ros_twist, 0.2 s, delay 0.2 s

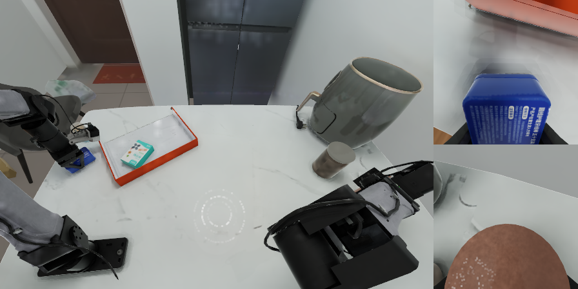R 86 -546 86, 26 -72 -64, -94 -34 0, 77. L 299 441 21, -2 0 -100, -71 -70 1, 57. Camera -65 -4 568, 59 -9 -80, -9 -99 4

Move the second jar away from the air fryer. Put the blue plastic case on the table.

right_twist: {linear: {x: 0.000, y: 0.000, z: 0.000}, angular: {x: 0.00, y: 0.00, z: 0.00}}
right_gripper: {position: 0.077}
left_twist: {linear: {x: 0.000, y: 0.000, z: 0.000}, angular: {x: 0.00, y: 0.00, z: 0.00}}
left_gripper: {position: 0.091}
